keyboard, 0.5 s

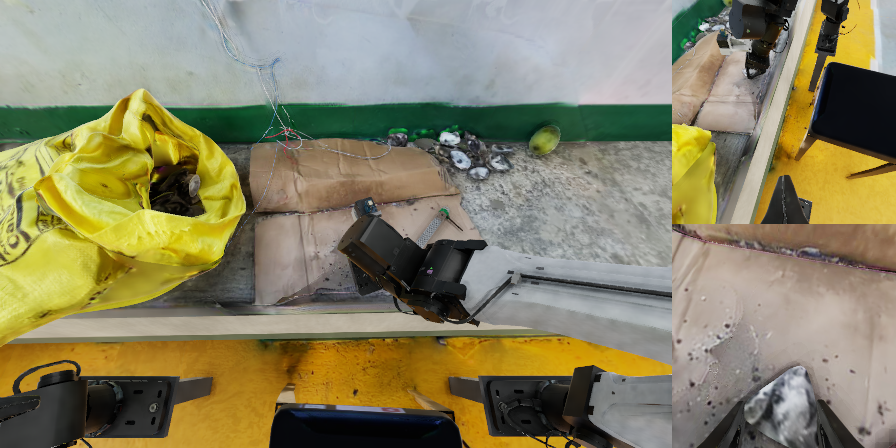R 66 520 173, -19 87 45, 94 4 34, 51. L -240 256 -33, 75 63 21, 27 0 -96, 0. Camera 547, 1 90 43, 100 -1 0

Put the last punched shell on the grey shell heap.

R> d19 r45 s3 i4 q1 j6 x2
